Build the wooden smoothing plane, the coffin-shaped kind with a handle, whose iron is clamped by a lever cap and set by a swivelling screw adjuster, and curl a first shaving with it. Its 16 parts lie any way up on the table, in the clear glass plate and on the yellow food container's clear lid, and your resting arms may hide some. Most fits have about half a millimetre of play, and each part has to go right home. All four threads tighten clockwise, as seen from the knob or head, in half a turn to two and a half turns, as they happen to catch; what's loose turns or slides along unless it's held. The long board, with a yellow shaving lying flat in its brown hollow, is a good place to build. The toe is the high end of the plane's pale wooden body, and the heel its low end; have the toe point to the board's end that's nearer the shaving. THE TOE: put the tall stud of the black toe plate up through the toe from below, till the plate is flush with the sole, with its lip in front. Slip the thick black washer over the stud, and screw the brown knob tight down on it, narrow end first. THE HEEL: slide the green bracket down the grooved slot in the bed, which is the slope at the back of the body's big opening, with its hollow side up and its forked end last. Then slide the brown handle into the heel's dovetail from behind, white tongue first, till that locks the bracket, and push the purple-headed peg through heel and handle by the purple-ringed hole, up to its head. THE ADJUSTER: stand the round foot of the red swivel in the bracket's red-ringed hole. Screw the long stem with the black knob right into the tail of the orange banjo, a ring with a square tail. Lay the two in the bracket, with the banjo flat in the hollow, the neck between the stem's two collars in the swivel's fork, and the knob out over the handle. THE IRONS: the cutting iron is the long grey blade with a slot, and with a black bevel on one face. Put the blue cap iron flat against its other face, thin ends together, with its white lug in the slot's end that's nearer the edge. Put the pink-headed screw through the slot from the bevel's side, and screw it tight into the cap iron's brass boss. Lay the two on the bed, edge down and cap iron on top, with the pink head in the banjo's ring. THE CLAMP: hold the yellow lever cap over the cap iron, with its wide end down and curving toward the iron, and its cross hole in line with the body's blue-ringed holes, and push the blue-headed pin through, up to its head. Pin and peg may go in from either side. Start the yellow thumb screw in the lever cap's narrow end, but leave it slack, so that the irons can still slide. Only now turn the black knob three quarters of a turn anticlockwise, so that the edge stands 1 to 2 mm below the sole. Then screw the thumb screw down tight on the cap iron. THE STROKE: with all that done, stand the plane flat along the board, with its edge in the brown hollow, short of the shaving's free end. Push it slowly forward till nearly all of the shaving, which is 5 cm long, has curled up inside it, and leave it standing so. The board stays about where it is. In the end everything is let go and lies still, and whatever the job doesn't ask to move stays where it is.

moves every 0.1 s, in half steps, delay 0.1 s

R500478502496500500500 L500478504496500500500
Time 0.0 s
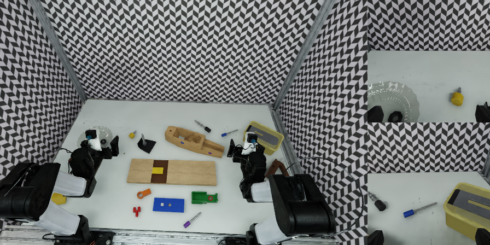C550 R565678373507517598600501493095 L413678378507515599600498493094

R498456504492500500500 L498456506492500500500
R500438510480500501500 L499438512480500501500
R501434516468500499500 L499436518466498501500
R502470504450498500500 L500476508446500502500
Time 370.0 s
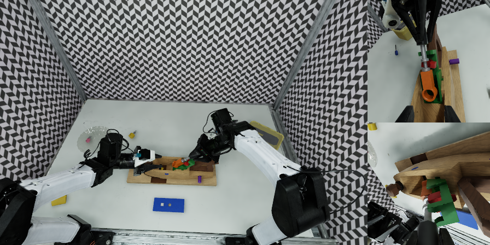C550 R508672347434575506567563461021 L477671344592534518507532405033

R504506498
hold
hold
hold
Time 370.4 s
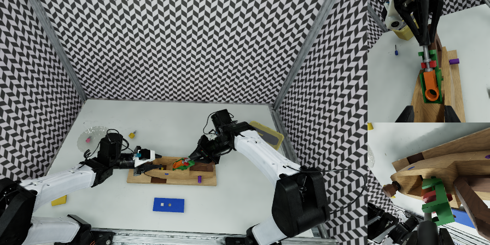C550 R508672347435576505568561460021 L477671344592534518507532405033

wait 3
R500500504
R502502504
R504504504
R506506504
R506508504
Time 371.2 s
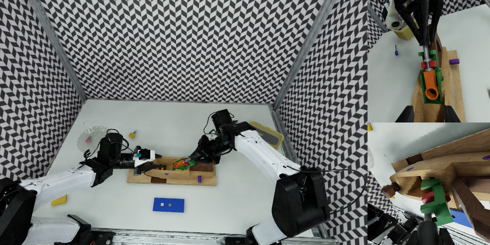C550 R509673347435576506568561460021 L477671344592534518507532405033

R508510504
R506510502
R506510502
R504510502
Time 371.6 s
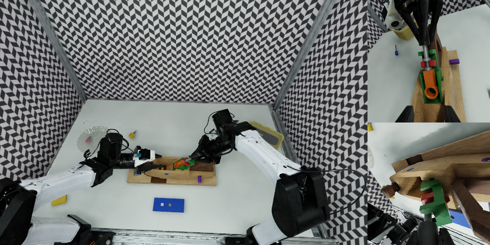C550 R509673347435576506568562461021 L477671344592534518507532405033

R504510502
R504510502
R504510502
R504510502
R504508502
R502508502
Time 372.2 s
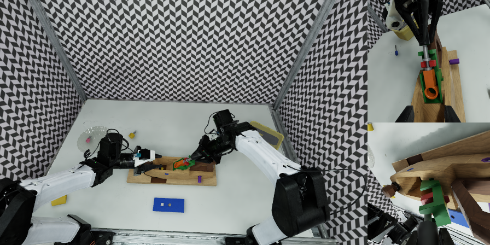C550 R510673347434575506568562460021 L477671344592534518507532405033

R500504500
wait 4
R500502500500500500517
R498502500500500500517
R498502500500500500515
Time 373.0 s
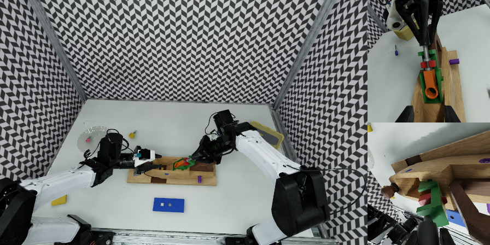C550 R510674347435576506568561459036 L477671344593534518507532405033

hold
R496496500
R496496498
R496496498
R496496498
R498496498
R498496500
hold
R498496498
R498496498
hold
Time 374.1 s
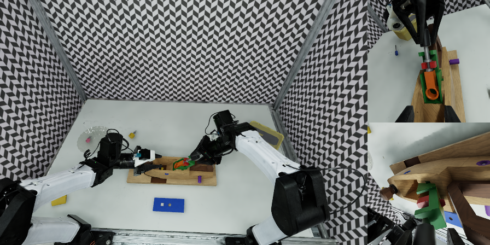C550 R510674348435576506568561460037 L477671344593534518507532405033

R506490500 L499488516496494504488
R512484499 L497476532492488506488
R526466497500500500539 L491474560485478513494
R540448496502500500539 L481488579475466519500
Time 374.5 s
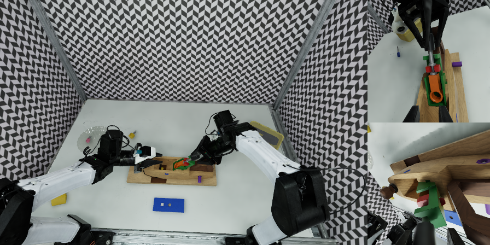C550 R511674347435576505567561458055 L479665347592534519508532406021

R544442506508496498520 L472514587465458524500
R552458504508496490500 L460530588461452528500
R542468510512490489500 L452540586459450530500
R537478516513486487500 L448542584461448530500
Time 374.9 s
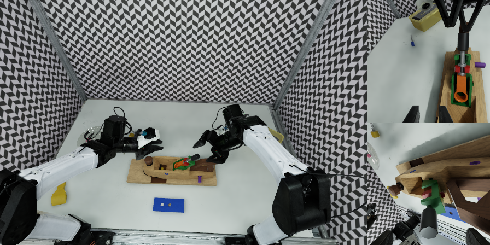C550 R517666350434575508567563461075 L477664361584546529522521405021

R537488522515486485500 L443544581461448530500
R537498524513486483500 L437548575463448530500
R537500524515486483500 L431548571463448530500
R537500526515486483500 L427550567465448532500
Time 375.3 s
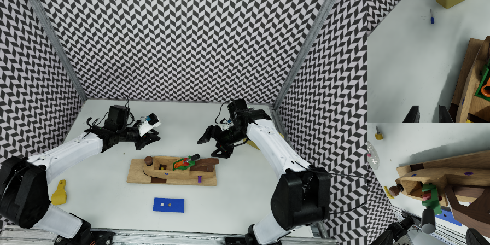C550 R521665354437577509572562469075 L471668373570561538540510409021

R541498532517484481500 L423550563467448531500
R548498538519482479500 L421550560467448533500
R560500549523476475500 L416550552469450533500
R570504553525472471500 L414550546469450531500
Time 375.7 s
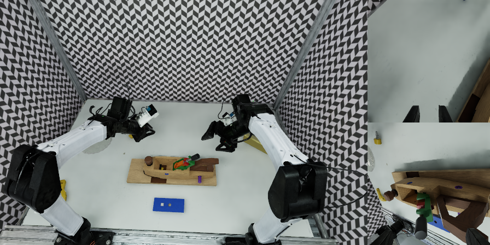C550 R527664360441580512577560480075 L463672384553574542558505418021

R560506541521474475500 L427542529475460527500
R566508537519472473500 L425542527477460527500
R570510537519468471500 L423540527477460529500
R562506533517472473500 L431534523481466525500
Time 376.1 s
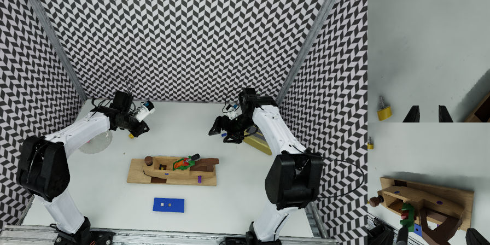C550 R536665369448584515584553495075 L455677390537583541570504428021

R568510533517470471500 L423538523481464527500
R573512531515466471500 L417540518479462529500
R565510527513470473500 L425534517481466527500
R573516527513468473500 L419536516481464529500
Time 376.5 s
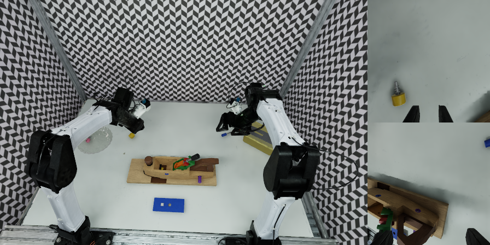C550 R545666376455588517589544511075 L447680395523589539579507438021

R575518523511466471500 L412536512479462531500
R567512521509470474500 L422532509481466529500
R575516521509468472500 L414534506481464531500
R579520517507464472500 L408536502480464535500
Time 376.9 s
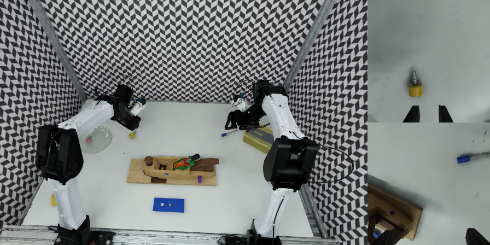C550 R555668381462591518591533526075 L440684398509593534585511449021

R569516513505468476500 L416530500481468531500
R577522513503466474500 L410530500481466533500
R580522508503462472500 L404532494480464537500
R570518507501466476500 L414526494483468533500
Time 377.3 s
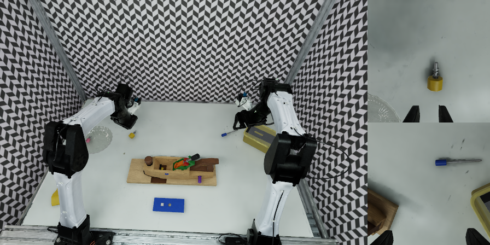C550 R565671386469594517589522541075 L430687401493596528589518459021

R578522503499464474500 L407528490482468537500
R582526500497462474500 L401528484480466539500
R570522499497466476500 L411522488484470537500
R578526495495464476500 L403524482482470539500
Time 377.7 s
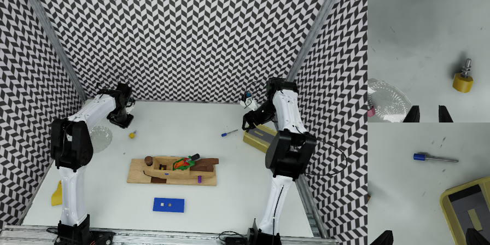C550 R577674389477596516583511554075 L421690402478595521591528469021

R582528492493460474500 L399522478480470543500
R572524491493464478500 L409516482482472539500
R577528487491464478500 L401518478482472543500
R581532480489460478500 L397516473480472545500
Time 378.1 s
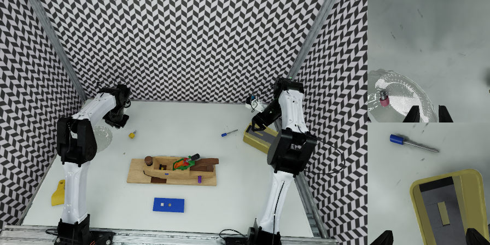C550 R587677390484598514574503567075 L411693403464592512590538477021

R571526483489464480500 L407512472482476541500
R563526479487468483500 L417508474484480537500
R555524476485470485500 L429504471485484533500
R535516476487478489500 L441500475487486529500
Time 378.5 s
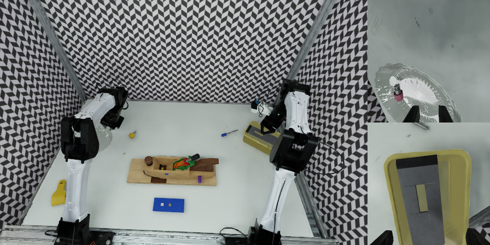C550 R597680391490599511564498577075 L402695402452587505586548483021

R523512477488486493500 L449502476487488527500
R511508477490492496500 L453502478487490523500
R507506480490494496500 L453504478487490523500
R507506482490496498500 L453504478489492523500
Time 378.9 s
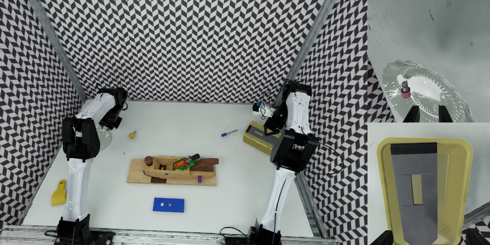C550 R599681390491599510559497580075 L399695402447585501584553485021

R507506482490498498500 L453502478489492523500
R505506486492498498500 L453504478489492521500
R505506488494500498500 L453506476487492521500
R502504494 L453506478487492521500
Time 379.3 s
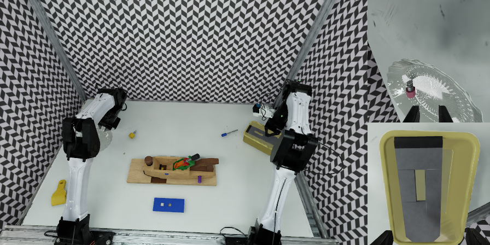C550 R600681388492599507558499581075 L397695402444583500582555486021

R500502496 L453504478489492523500
L455502478489492523500
L455502478489492523500
L455506478487492521500
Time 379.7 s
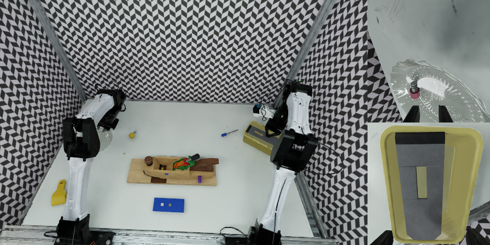C550 R600682388493600506558500581075 L394696401441581498580558486021

L453508478487492521500
L457504478489494519500
L461502476489494519500
L463502478489496519500
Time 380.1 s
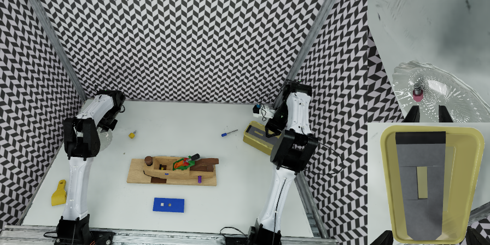C550 R600682388493600505558500581075 L391697401439579496579560487021

L467504477489496517500
L469504477489496515500
L469506477489496515500
L471506477489496515500
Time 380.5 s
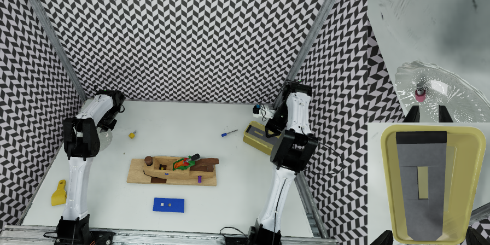C550 R600682388492600505558500581075 L391697401438579496578561487021

L471504477489496515500
L471506477489496515500
L475506477489496513500
L483506481490498508500
L493504488494500506500
